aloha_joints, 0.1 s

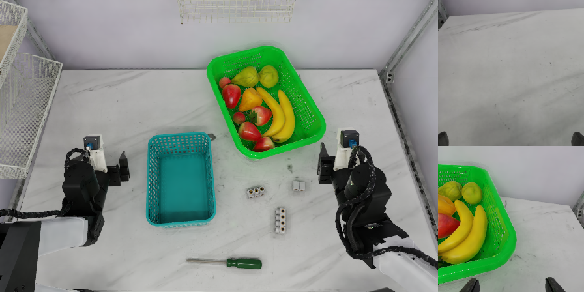R joints 13 68 22 30 15 -5, 364 -265 169, 96 -5 -28, 0 -99 16, 53. L joints 0 92 20 48 -7 4, 382 324 77, 90 12 -42, 8 -99 -10, 92. Camera 23 18 799, 48 0 -88, 0 -100 1
[0.009, 1.613, 0.348, 0.834, -0.119, 0.065, 1.00, 0.219, 1.187, 0.377, 0.517, 0.254, -0.082, 0.57]

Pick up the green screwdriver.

[0.009, 1.613, 0.348, 0.834, -0.119, 0.065, 1.00, 0.288, 1.037, 0.472, 0.067, 0.184, -0.163, 0.56]
